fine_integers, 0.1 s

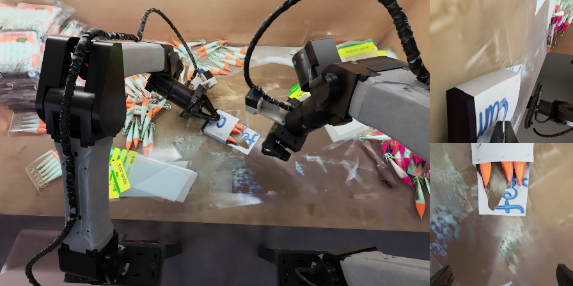R 286 -124 94, 14 26 -95, 87 -49 -1, 92. L 371 22 37, -28 -83 -48, -14 -46 88, 4. Camera 56 -1 549, 42 4 -91, 4 -100 -2
28630,-12441,9438,-25542,-14937,-3818,9242,37075,2192,3692,20573,-3193,-2153,372

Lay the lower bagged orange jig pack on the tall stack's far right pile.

28631,-12441,9438,-25542,-14937,-3818,9320,35360,5890,8732,21783,-3388,-1221,440
